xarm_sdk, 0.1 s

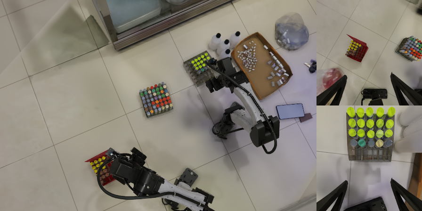R 179 -313 105, 28 -12 -95, -38 -93 0, 92. L 278 260 306, 47 0 -88, 0 -100 0, 92. Camera 179 174 1436, 11 -16 -98, -80 -60 0
right.set_servo_cartesian([178.6, -312.6, 104.6, 179.9, -17.9, -22.3])
right.set_gripper_position(850)
left.set_servo_cartesian([277.7, 260.5, 305.9, -179.7, -28.2, -0.2])
left.set_gripper_position(850)

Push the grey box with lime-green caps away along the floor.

right.set_servo_cartesian([177.1, -313.9, 77.0, 180.4, -17.1, -22.8])
